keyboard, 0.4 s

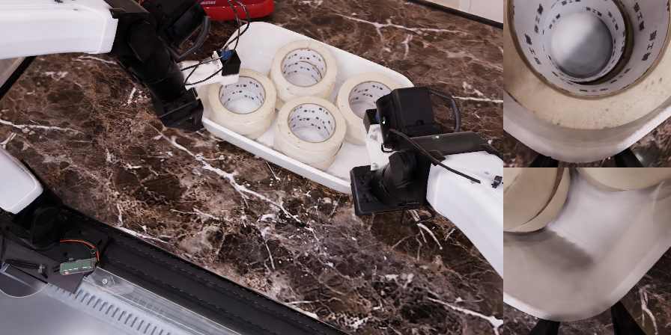R 188 657 282, -3 97 26, 99 0 13, 45. L -108 655 433, 25 97 4, 33 -4 -94, 46. Camera 717, 0 89 45, 100 0 0

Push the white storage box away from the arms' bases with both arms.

R> d43 w30 q3 L> d35 w16 q3 x1
